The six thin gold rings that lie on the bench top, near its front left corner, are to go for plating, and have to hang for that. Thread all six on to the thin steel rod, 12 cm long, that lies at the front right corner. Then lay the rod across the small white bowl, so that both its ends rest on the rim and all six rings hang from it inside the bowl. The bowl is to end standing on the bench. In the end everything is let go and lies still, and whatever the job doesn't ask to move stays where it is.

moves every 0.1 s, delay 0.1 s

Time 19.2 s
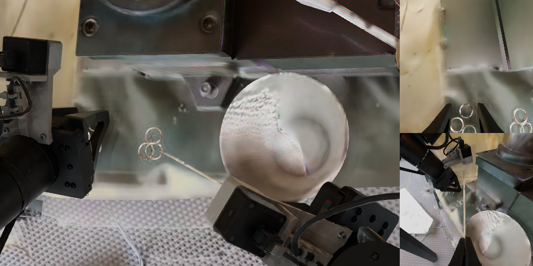C565 R445652266421535551554500584002 L394677290510582556598500483032

R497490504503500502499 L498509494496499500500
R497491504502500502499 L498509491495499500500
R498494503 L498512487493499500495
R499496502 L498515484491499500495
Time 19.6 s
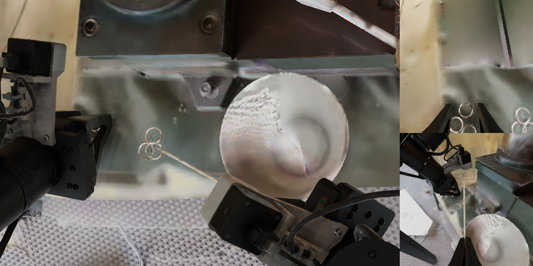C565 R444650267421533551554500584002 L393678290510583554599500483031

L498515483491499500495
L499515483491500500495
L499515483491500500495
L500515483490500499495
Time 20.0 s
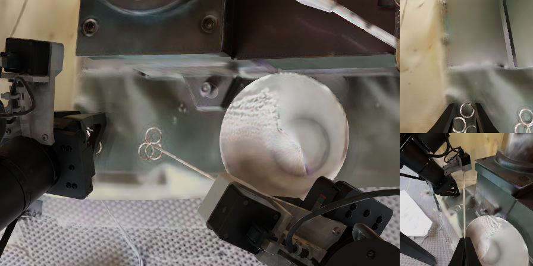C565 R444649267421533552554500584002 L393678290508583555599501484024

L501503493497501499495
L502491504504501498495
L503484507506501498495
L504477509509501498495
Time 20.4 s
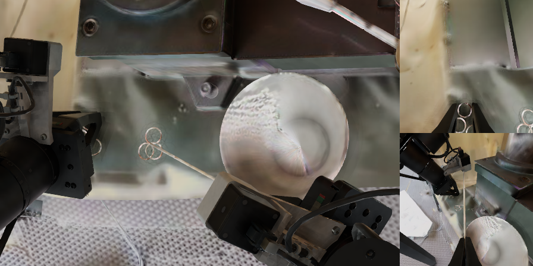C565 R444649267421532552554500584002 L392678290507583555599502484019

L514480491502493484495
L524488470492485470495
L530472470491482463495
L531455477493481462509
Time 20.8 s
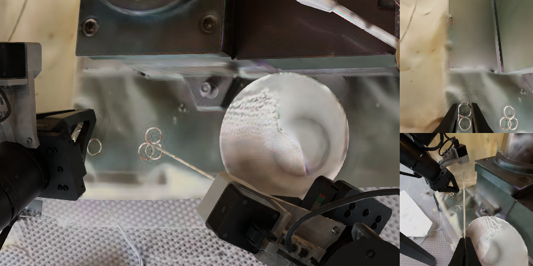C565 R444649267421532552554499584002 L395672288513580559599489493018

L533438483491483464500
L535428486488486465500
L543425486483491466500
L549428483480494467500
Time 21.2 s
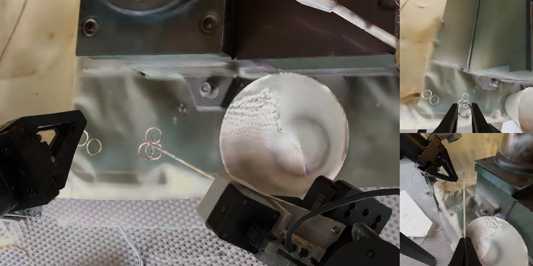C565 R444649267421532552554499584002 L402653285528575560590458511018

L555438478480498469500
L557447474480501471500
L549463472483503477500
L542469474487505482500
